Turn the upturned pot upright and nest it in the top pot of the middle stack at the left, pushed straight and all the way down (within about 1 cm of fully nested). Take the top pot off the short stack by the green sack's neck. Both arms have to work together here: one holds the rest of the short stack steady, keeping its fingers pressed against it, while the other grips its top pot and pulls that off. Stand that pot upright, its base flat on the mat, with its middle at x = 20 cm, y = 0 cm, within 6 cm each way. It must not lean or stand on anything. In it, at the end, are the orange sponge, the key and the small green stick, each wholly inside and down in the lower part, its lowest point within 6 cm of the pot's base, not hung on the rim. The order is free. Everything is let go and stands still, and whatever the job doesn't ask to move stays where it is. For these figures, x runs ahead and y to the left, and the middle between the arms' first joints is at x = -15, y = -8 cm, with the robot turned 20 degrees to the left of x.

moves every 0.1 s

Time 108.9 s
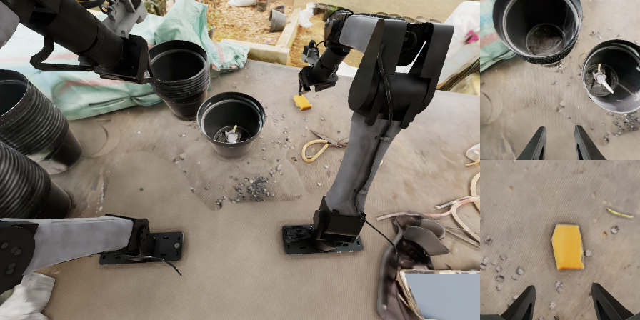C559 R561620395494595530597499525061 L450567340511583554598501479030

R511510507500495503500
R512506508501496502500
R508503508502496502500
R503502507503497502500
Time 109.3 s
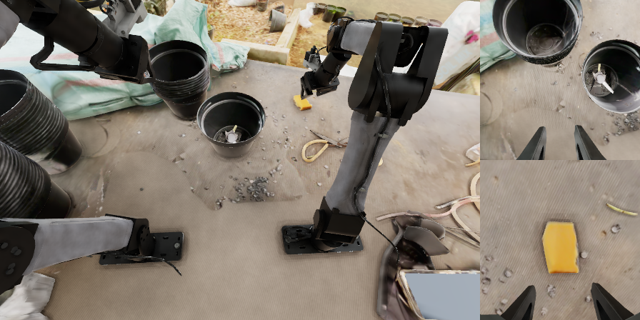C559 R564625396493596528596499526061 L450567340511583554598501479030

R501502506503497503500
R500505505503497503500
R500509502501497503500
R500511499500498503500
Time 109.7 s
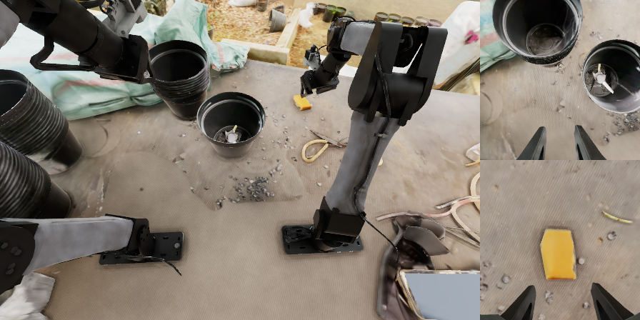C559 R564625398493595532596498527061 L450567340511583554598501479030

R500510497499498503500
R500509497499498503500
R500507497499498503500
R500506497499498503500
